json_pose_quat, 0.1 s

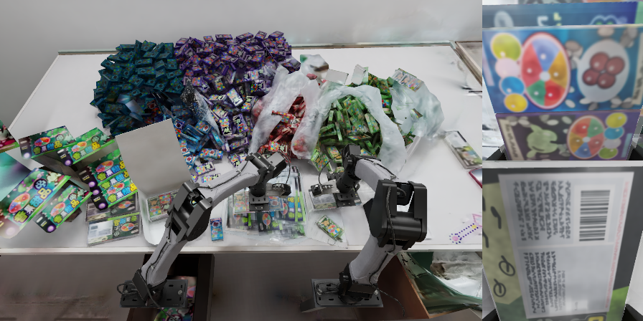R 332 -337 22, 4 5 -100, 99 10 5, 88. L 306 -36 47, 2 -1 -100, -100 -4 -2, 83. Camera -96 4 917, 56 2 -83, 0 -100 -3
{"right": {"position": [0.332, -0.337, 0.022], "rotation": [0.001, 0.670, 0.742, 0.032], "gripper": 0.088}, "left": {"position": [0.306, -0.036, 0.047], "rotation": [0.003, -0.723, 0.691, -0.010], "gripper": 0.083}}

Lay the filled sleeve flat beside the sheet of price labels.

{"right": {"position": [0.331, -0.336, 0.025], "rotation": [0.001, 0.670, 0.742, 0.036], "gripper": 0.084}, "left": {"position": [0.309, -0.043, 0.038], "rotation": [-0.009, -0.729, 0.684, -0.022], "gripper": 0.079}}
